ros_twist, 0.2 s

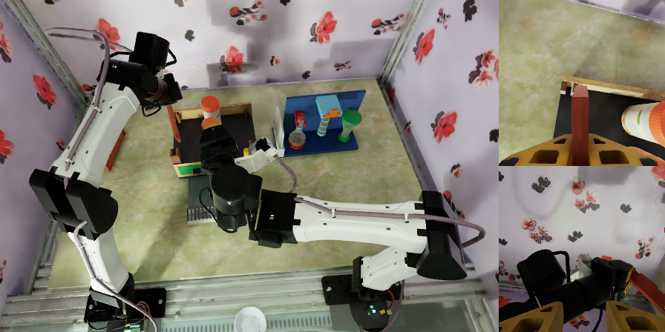R 250 30 377, 99 15 1, 3 -15 -99, 24. L 471 174 263, 61 1 -79, 19 -97 13, 7. Camera -117 -19 841, 52 -2 -85, -7 -100 -2

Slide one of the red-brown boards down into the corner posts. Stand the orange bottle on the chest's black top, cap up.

right_twist: {linear: {x: 0.001, y: 0.000, z: -0.002}, angular: {x: 0.00, y: 0.00, z: 0.00}}
right_gripper: {position: 0.024}
left_twist: {linear: {x: 0.111, y: 0.032, z: -0.144}, angular: {x: 0.12, y: 0.24, z: -0.18}}
left_gripper: {position: 0.000}
